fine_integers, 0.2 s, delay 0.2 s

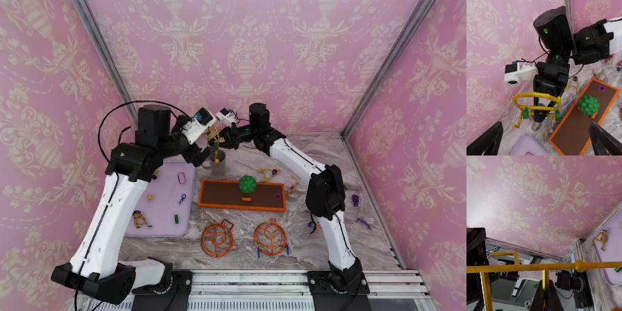R 378 130 335, -32 95 -3, 31 8 -95, 5. L 317 142 424, 66 -58 -47, -74 -59 -32, 89. Camera -120 58 882, 63 0 -78, 0 -100 0
37826,13024,33471,-15142,-5121,23,493,31731,14246,42361,21771,-13283,15117,8889

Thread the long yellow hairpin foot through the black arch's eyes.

36608,13339,33846,-14805,-5588,704,0,31731,14246,42361,21771,-13283,15117,8768
